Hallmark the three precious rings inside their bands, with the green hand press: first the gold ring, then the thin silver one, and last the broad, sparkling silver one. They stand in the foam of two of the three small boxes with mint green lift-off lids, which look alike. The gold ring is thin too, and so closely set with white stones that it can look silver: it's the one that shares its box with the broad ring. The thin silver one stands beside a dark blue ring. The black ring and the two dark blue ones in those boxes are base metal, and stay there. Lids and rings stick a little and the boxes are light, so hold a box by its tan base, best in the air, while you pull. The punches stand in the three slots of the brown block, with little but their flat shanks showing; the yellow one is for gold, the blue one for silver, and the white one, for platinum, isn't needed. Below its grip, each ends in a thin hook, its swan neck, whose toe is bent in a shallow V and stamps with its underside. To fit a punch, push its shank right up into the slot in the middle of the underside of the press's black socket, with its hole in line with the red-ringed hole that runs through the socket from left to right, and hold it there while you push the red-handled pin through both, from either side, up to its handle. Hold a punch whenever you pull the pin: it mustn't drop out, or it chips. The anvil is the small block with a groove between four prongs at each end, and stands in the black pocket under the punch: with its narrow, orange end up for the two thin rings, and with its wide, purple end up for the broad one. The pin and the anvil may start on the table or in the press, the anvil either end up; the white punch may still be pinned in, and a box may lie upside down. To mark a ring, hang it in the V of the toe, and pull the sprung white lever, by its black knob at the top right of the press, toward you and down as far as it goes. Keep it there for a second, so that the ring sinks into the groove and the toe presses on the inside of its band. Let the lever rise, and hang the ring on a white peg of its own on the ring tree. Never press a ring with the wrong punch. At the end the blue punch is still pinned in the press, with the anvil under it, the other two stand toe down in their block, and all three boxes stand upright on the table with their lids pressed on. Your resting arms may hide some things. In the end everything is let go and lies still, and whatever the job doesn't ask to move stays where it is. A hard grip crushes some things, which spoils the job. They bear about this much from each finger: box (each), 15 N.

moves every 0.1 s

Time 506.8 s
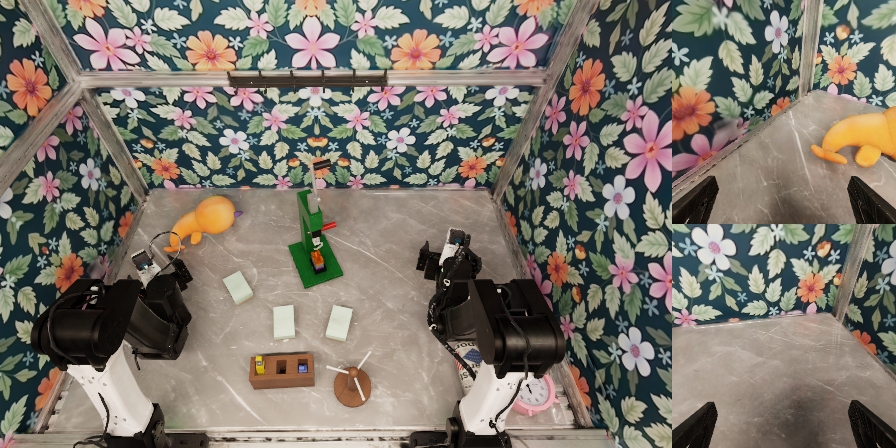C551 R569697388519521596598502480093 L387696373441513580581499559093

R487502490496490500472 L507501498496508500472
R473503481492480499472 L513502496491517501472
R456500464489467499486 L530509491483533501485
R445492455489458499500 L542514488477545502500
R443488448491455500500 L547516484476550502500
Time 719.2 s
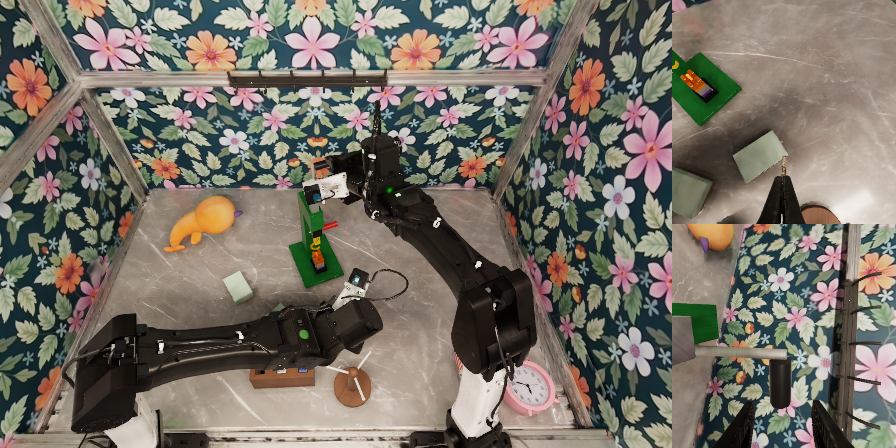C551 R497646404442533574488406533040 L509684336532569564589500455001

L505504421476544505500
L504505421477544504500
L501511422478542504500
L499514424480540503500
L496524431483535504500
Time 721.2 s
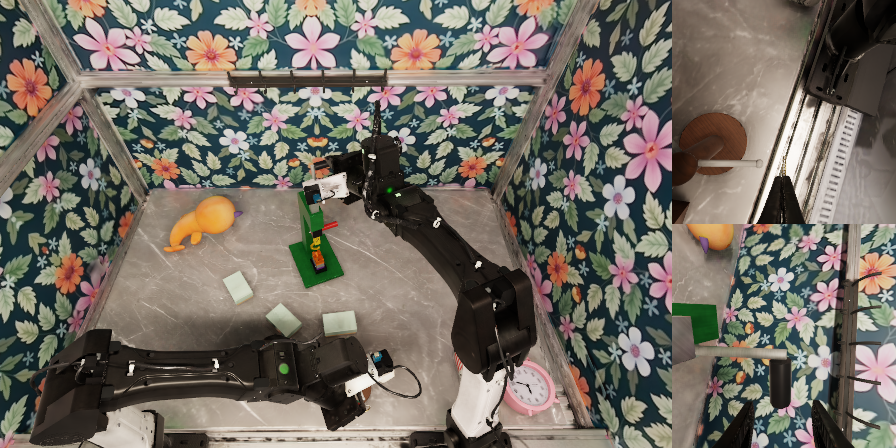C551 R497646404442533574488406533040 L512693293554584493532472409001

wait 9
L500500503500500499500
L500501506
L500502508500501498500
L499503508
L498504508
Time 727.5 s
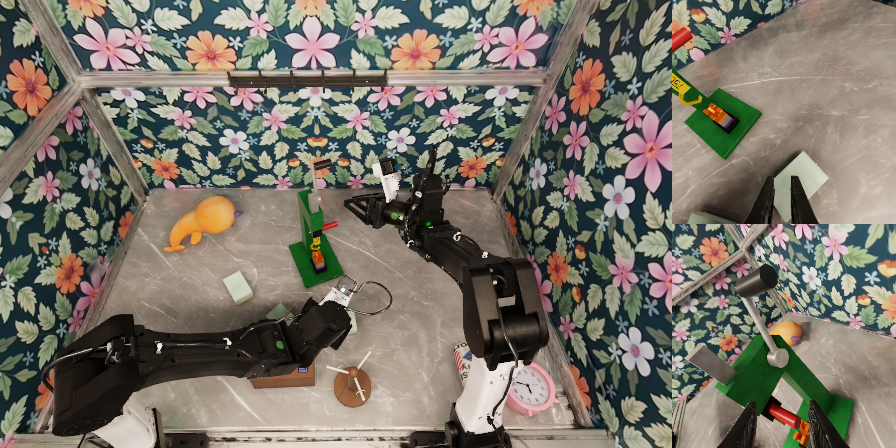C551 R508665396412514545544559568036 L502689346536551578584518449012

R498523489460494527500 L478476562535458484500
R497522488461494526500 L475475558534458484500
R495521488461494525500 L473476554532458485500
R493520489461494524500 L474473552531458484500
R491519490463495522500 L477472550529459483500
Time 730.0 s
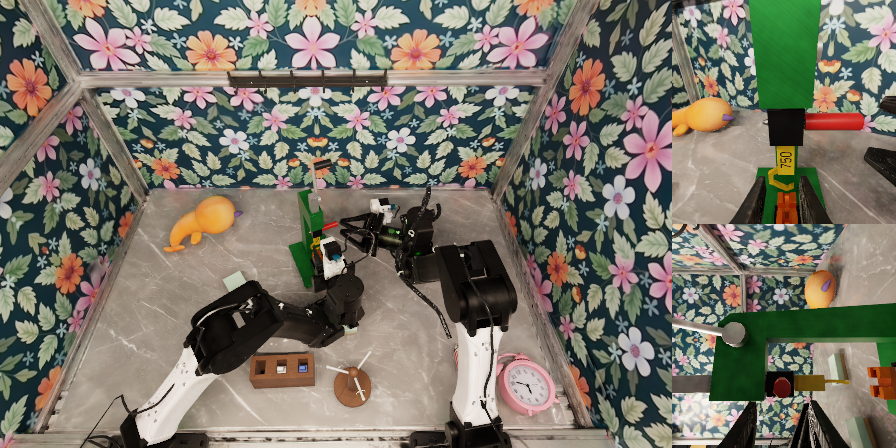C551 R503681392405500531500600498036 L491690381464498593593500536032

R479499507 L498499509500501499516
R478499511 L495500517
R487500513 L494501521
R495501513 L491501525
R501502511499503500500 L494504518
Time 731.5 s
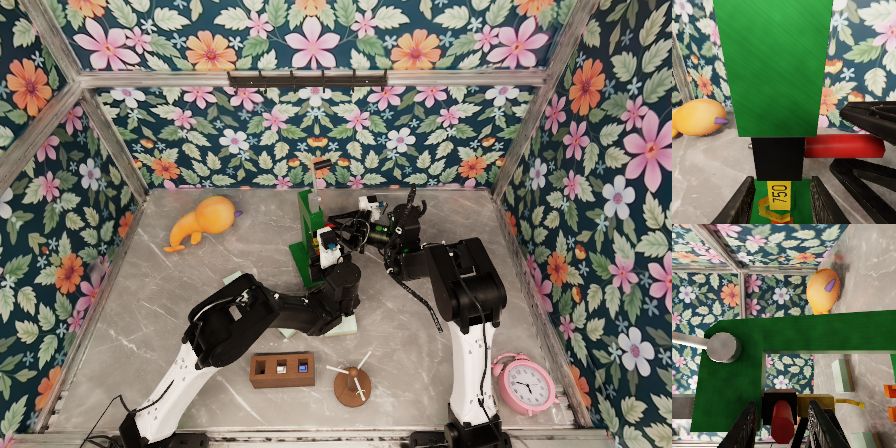C551 R496681394405500531500600498036 L489690388465500594594499535040

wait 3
R500500500500500500491 L499499500501500500491
R500499500500500500491 L500499500501500500491
R500500500500500500482 L500499500501500500482
R500500500500500500482 L500499500500500500482
R500499500500500500486 L500499500500500500483
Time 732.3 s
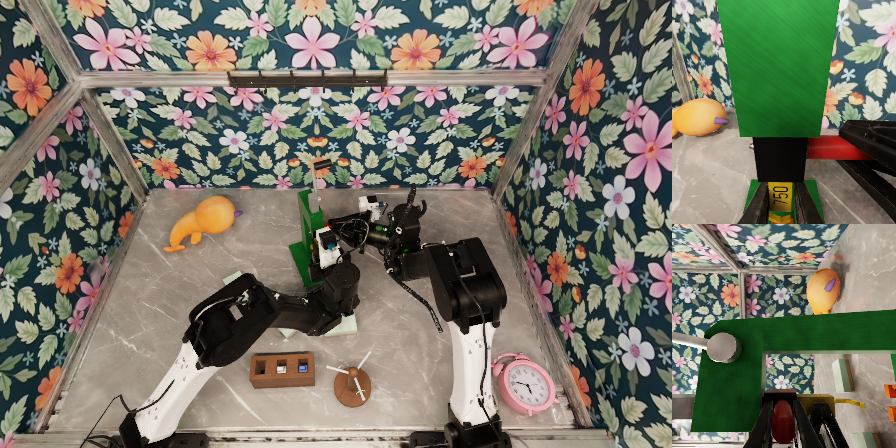C551 R496681394405500531500600498013 L489690388465499594594498535017

R500500500500500500490 L500499500500500500488
R500500500500500499490 L500499500500501500490
R500500500500500499495 L500499500500501500490
R500500500500500499495 L500499499500501500495
R500500500500500499495 L500499499500500500495
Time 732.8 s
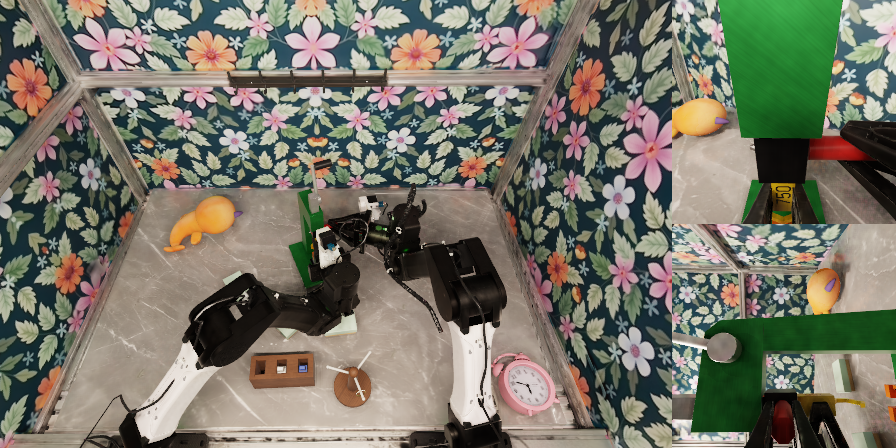C551 R496681394405500531500600498012 L489690388465499593593498535013

L501499499500500500495
hold
hold
hold
R505500502
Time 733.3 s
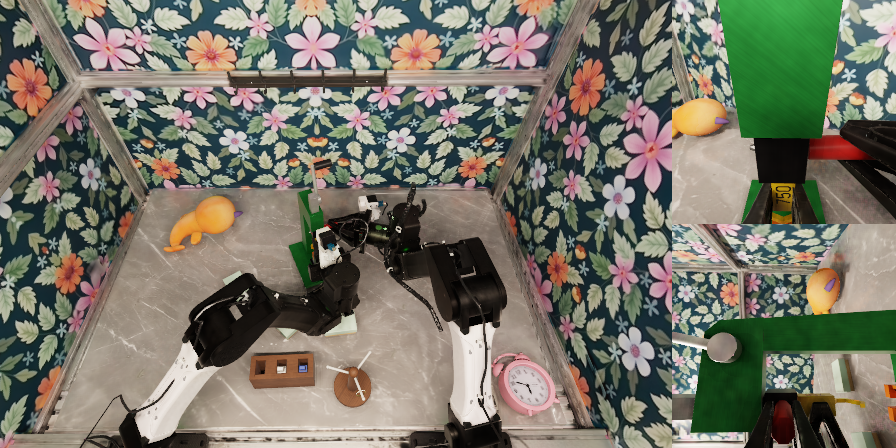C551 R496681394405501530500600498012 L489690388465499593593498535013

R509500503
R508500503
R510500504
R512500504
R513500504
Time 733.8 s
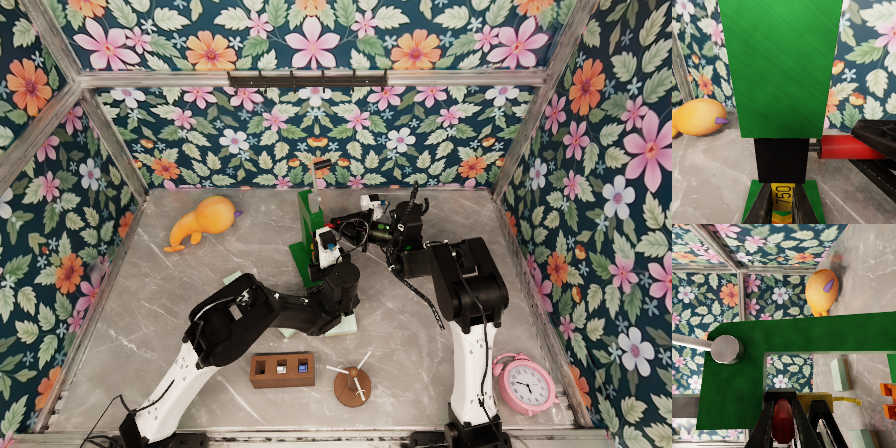C551 R498681395405501530501600498012 L489690388465499593593498535013

R513500505
R512500505
R511500504
R508500503
R506500502
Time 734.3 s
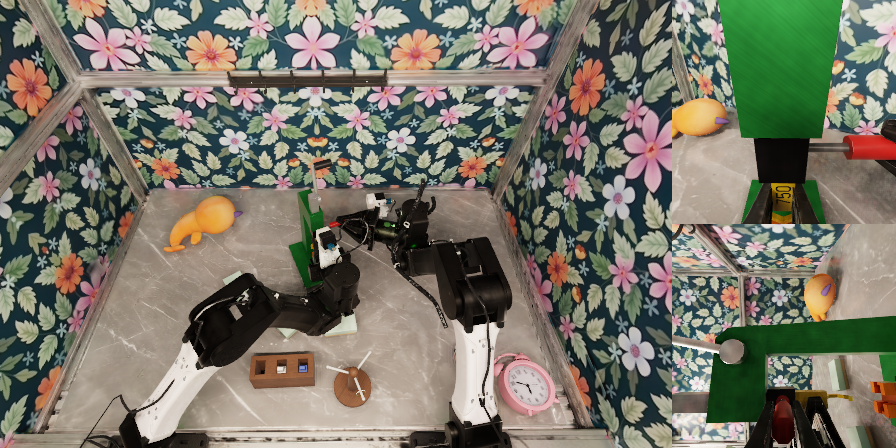C551 R501681396405502531501600498012 L489690388465499593593498535013

R504500501
R503500501
R503500501
R503500501
R502500501
hold
R498500499
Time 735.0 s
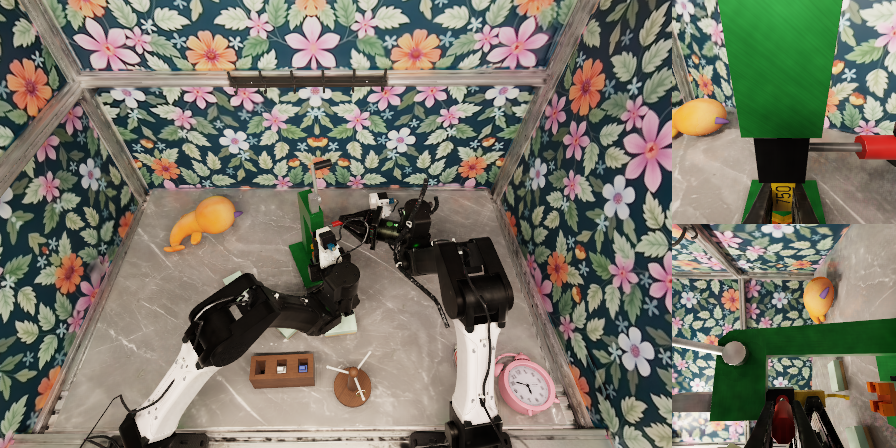C551 R503681397405502532501600497012 L489690388465499593593498535013

R497500499
R498500499
R498499499
hold
hold
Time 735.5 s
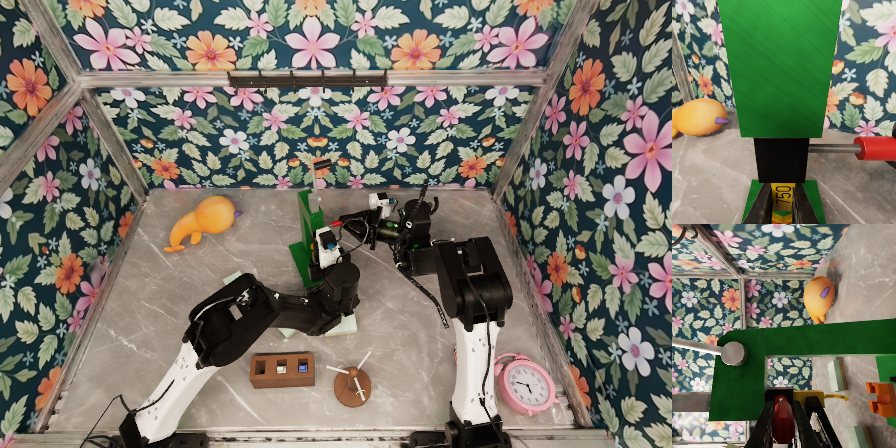C551 R503681397405501531500600498012 L489690388464499593593498535013

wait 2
L500504500
L500508500
L500508500
L500511500
L500514500
L500516501
L500519500
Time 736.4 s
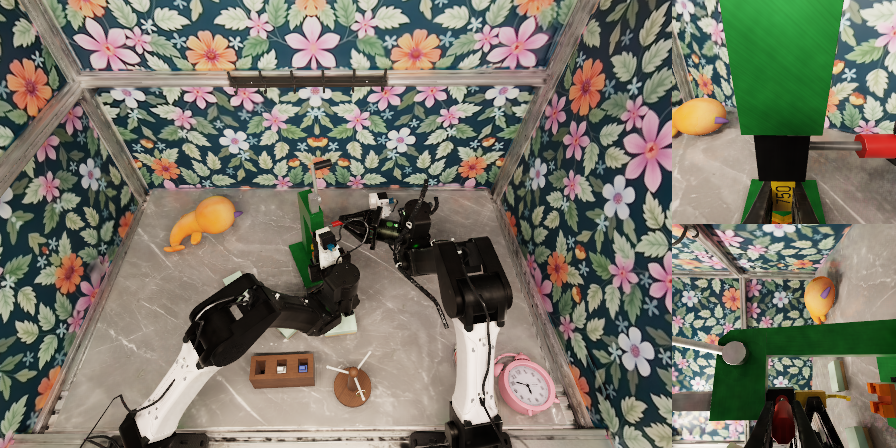C551 R503681397405501531500600498012 L489691388464499593593498535013

L500521500
L500520500
L500517500
L500514500
L500511500
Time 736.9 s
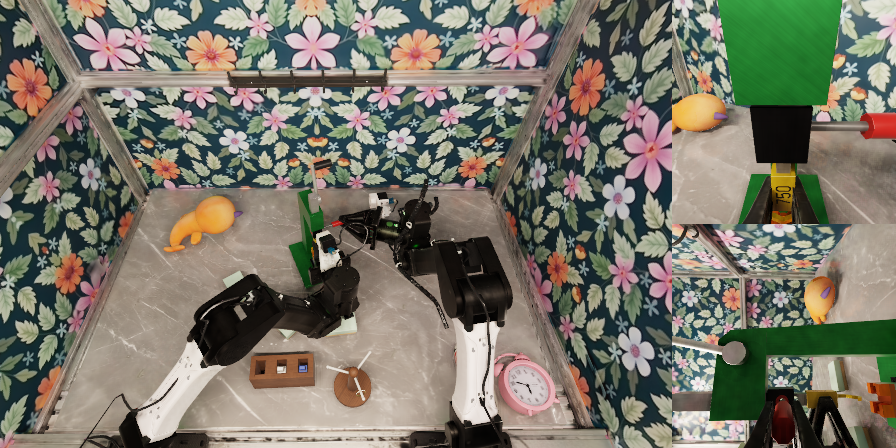C551 R503681397405501531500600498012 L489694388465499593593498535013

L500511500
L500511500
L500511500
L500510500
L500506500
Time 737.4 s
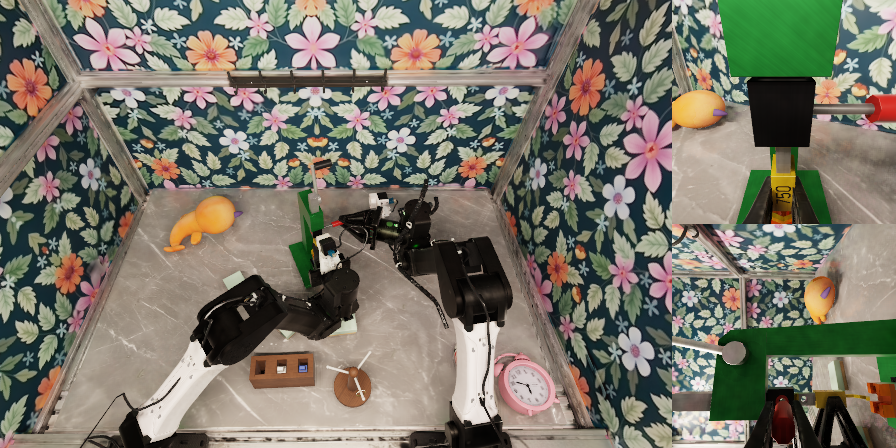C551 R503681397405501531500600498012 L489696388465499593593499535013

hold
hold
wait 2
R496500499 L501499498
R492500497 L502500495
R488500495 L502499495
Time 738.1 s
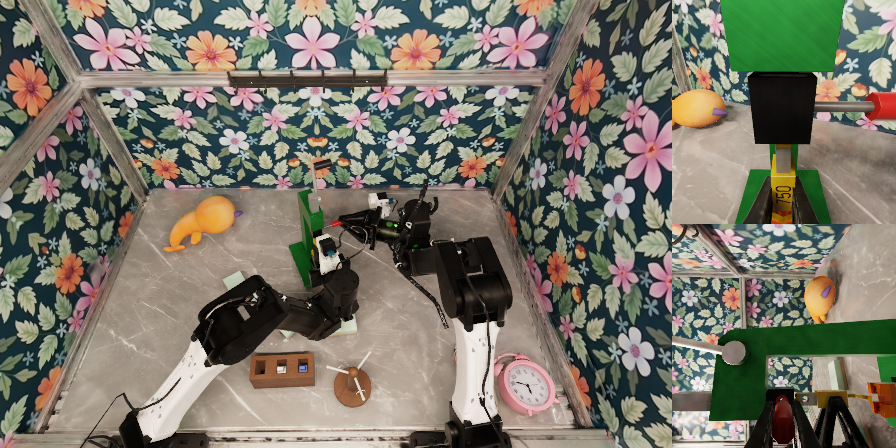C551 R503681397405501531500600498012 L489697388465499593593498535013

R485500494 L500499497
R483500493 L500500497
R484501493 L500500497
R489501495 L500500497
R493501497 L500500497
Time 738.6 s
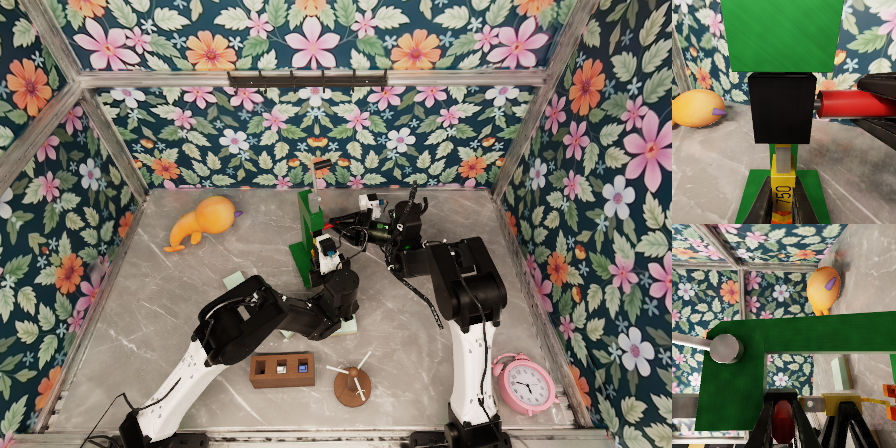C551 R497681394404501528500600499012 L489697388465499594594498535013

R494501497 L500500497
R494501497 L500500497
R498501499 L499500498
R502501500500503500490 L498500499
R503501501500503500490 L498500499
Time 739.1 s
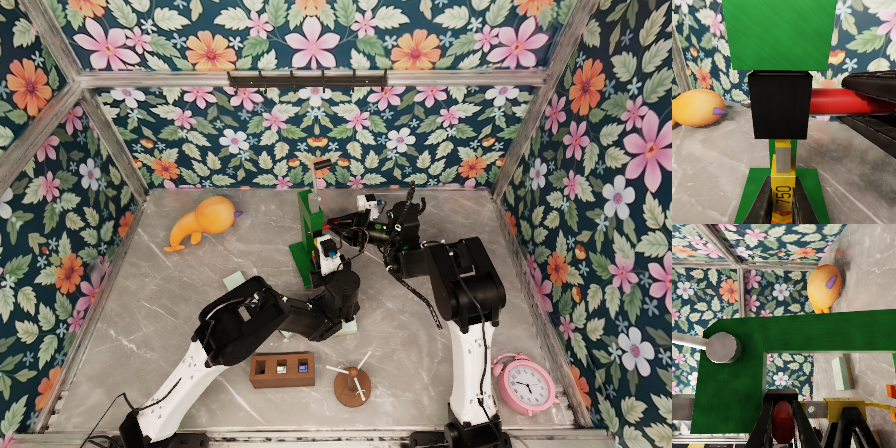C551 R496681394404501528500600499012 L489697388465499593593498535013

R502501500500503500490
R502501500500503500490
R502501500500503500490
R502501500500503500490 L500498500
R502501500500503500490 L500498500
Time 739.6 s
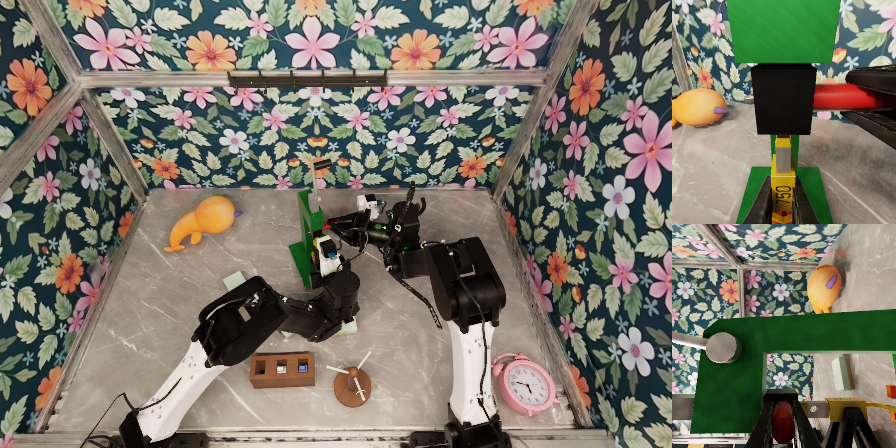C551 R496681394404500528500600499012 L489697387464499593593499536013

R502501500 L500498500
L500498501
L500498500
L500498501
L500498500
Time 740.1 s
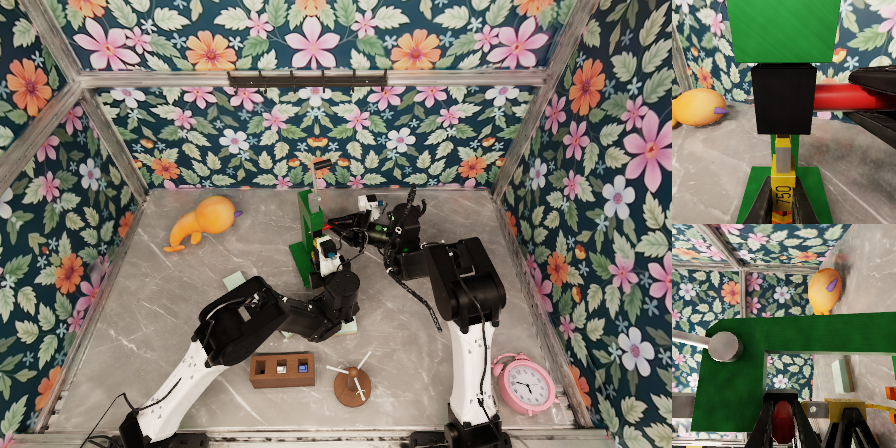C551 R496681394405500530500600500012 L489697387464499593593499536013

L500498500
L500498500
L500498501
L500498500
L500498500
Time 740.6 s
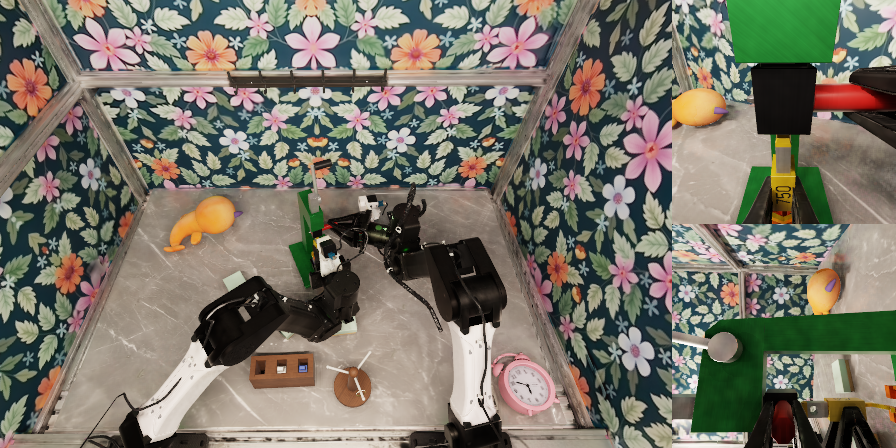C551 R496681394405500530500600499012 L489697387464499593593499536013

hold
L500498500
R500501500500500500524 L502498496
R500501500500500500524 L504498491
R500500500500500500518 L505498487
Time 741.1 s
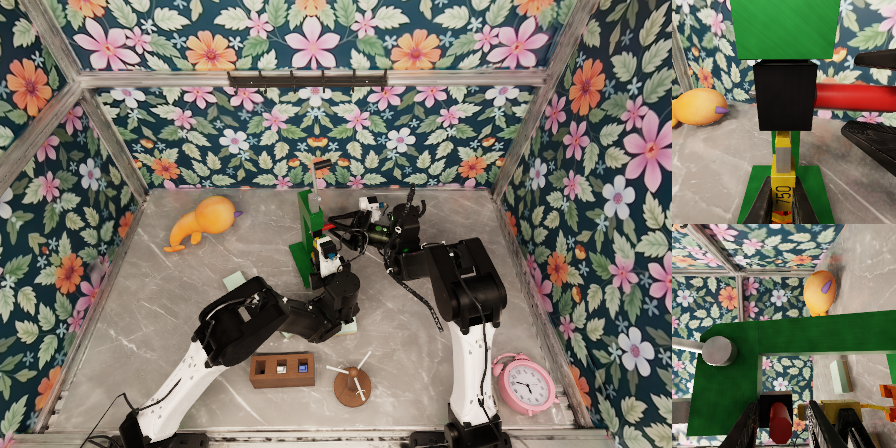C551 R497682395405502532501600496035 L489697386464500593593499536013

R499496499 L507497484
R499495498503498501500 L509495483500503501490
R499495498503498501500 L510494483499505502490
R510495494503498501500 L509494487497510505490
R522495491503498501500 L509493492495515508490
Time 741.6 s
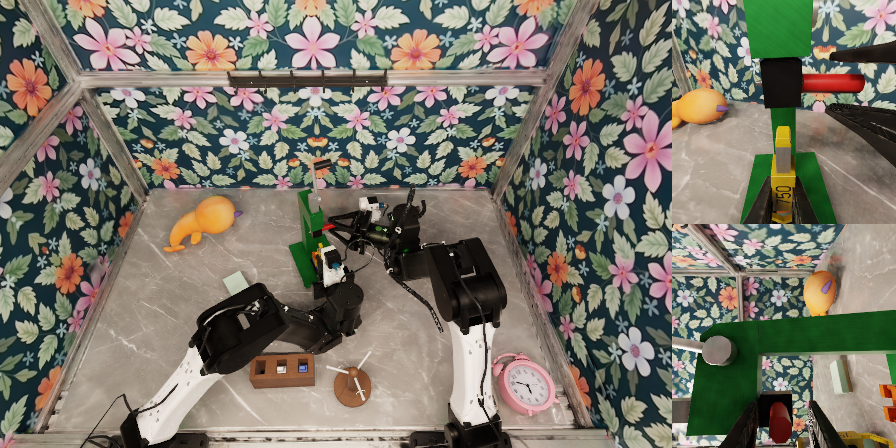C551 R497682394405502532501600497035 L491697380469500595595503531013

R526496487503497500500 L511497496491521513490
R528492488505498500500 L514501497488526516490
R517488485513497498500 L514503492484531520490
R508490481519495495500 L513504486480535522490
R501490476527493492500 L509501480478539523490
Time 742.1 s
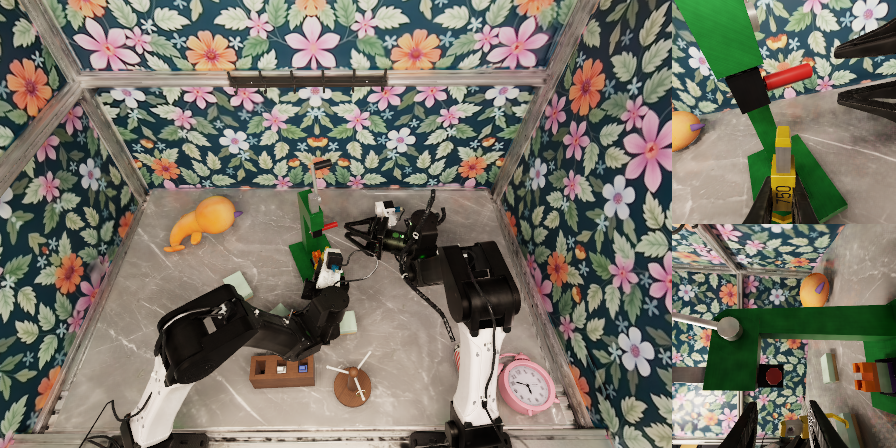C551 R506683390405502532503600504035 L493694374501514599597525496013

R496489472532492490500 L505499477476541522490
R493487467538491488500 L500501473475542522490
R491486463541490487500 L498506469474543522490
R486486461543489487500 L495510465473545522490
R484487460544488487500 L492512461473546522490
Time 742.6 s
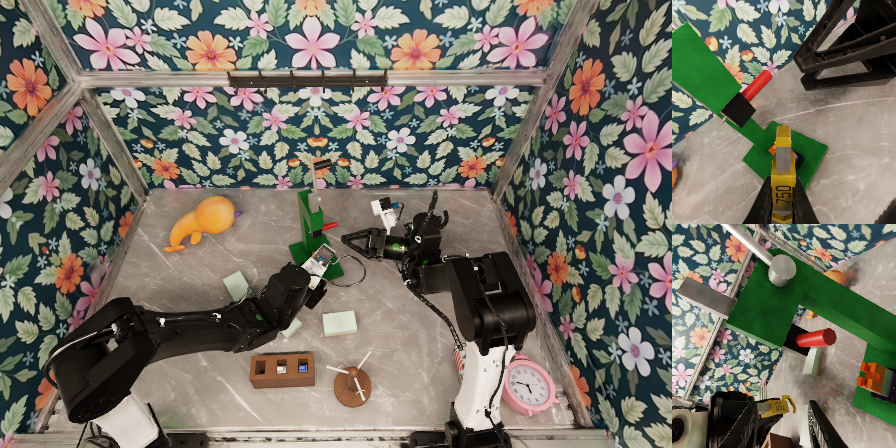C551 R504678378403503523514586549035 L488685366539542582576537446013

R482488460544488488500 L488510458473548520490
R482490460543488488500 L486507454473549518490
R481491461543489489500 L485496455475549513490
R481491462543489489500 L485484455477549508490
R481492463543490490500 L483477459480546504490
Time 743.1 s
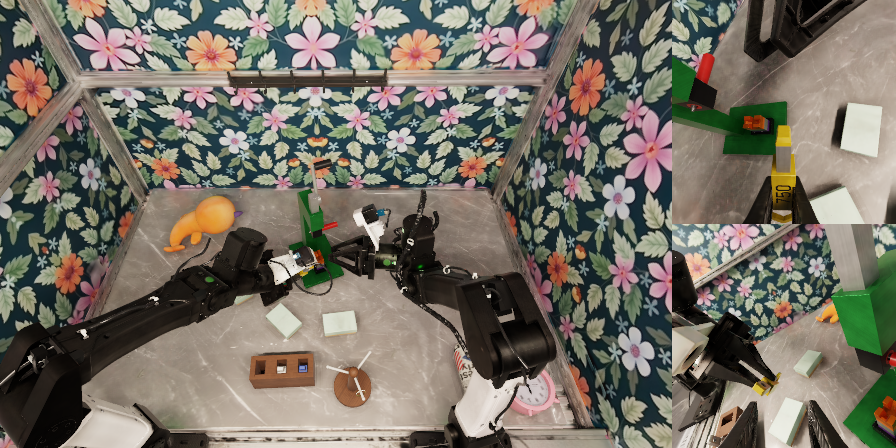C551 R497671363401506512513544589035 L478680357560568543533528410013

R481493465543490490500 L483475463482543501490
R480494467540491491500 L488480472485534498490
R480494469537492492500 L493487479487527497490
R483496474528493494500 L499500483489519498490
R486497479521495495500 L501505486491512498490
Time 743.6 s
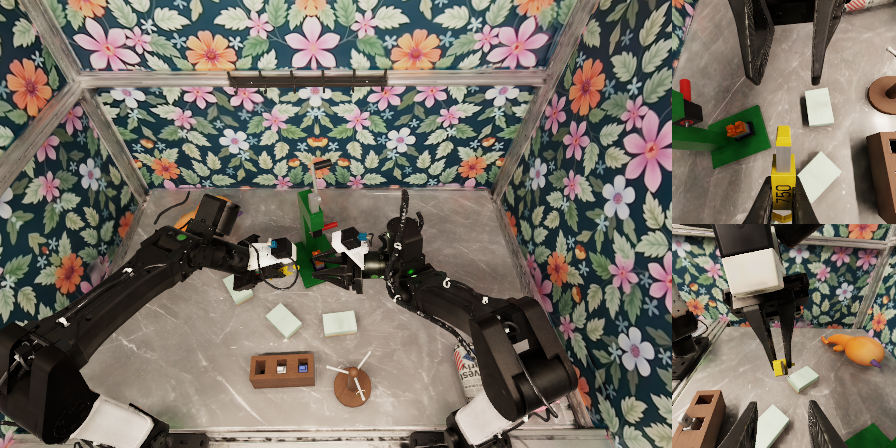C551 R489666351401509503503495600035 L472671352568572515503518402013

R493502488511497496500 L503504490493508498490
R497504494505499497500 L504501495495505497490
R499504497 L504500499496504497490
R499503498 L504500501497503497490
R499502497 L504500501497502498490
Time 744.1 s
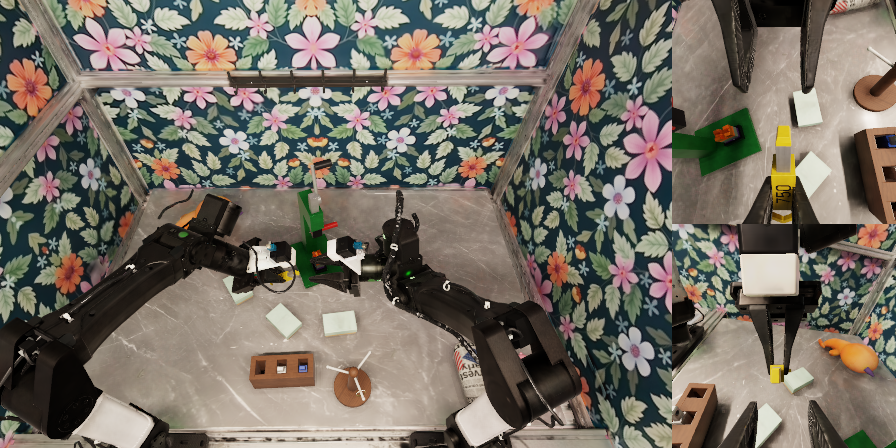C551 R488666349401512503502486599035 L472672350569571509498514401013

R499502497 L502500500
R499501497 L502499500
R499500498
hold
hold
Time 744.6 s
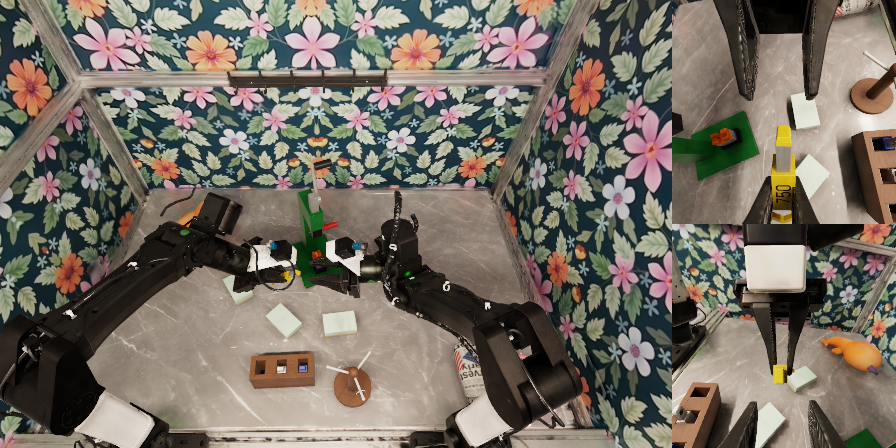C551 R488667349401513503501487599035 L473672350570571507497513401013

hold
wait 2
R492497499501500501500
R483496498503501501500
R478497498
R477498502
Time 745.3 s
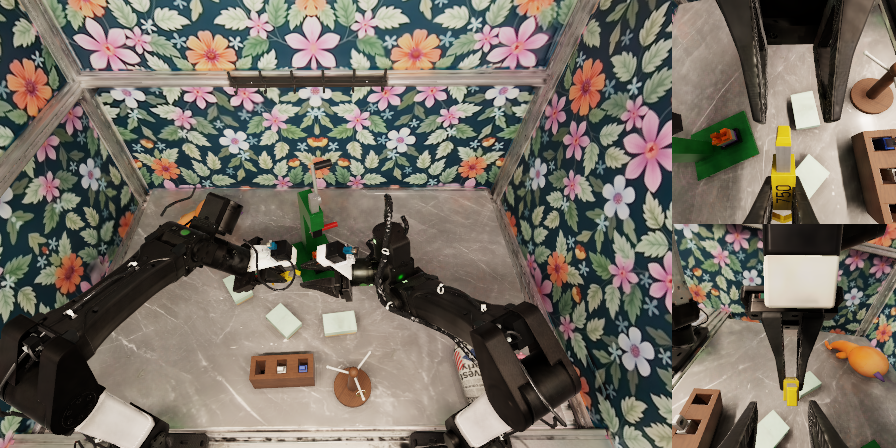C551 R483667346401513501500485599035 L473672350570571507497513401013

R485499507
R492501510
R496500511
R497499510
R497499509
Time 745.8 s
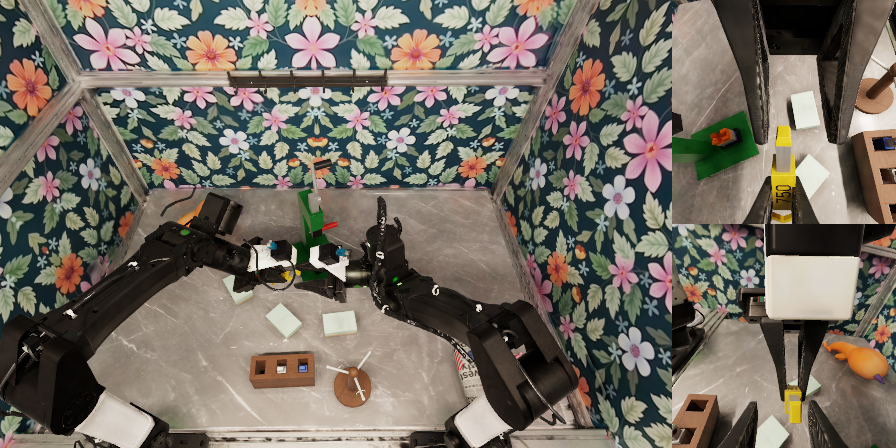C551 R480667346401513503501485599035 L473672350570571507497513401013

R497499508
R498499507
R499499504
R500499502
hold
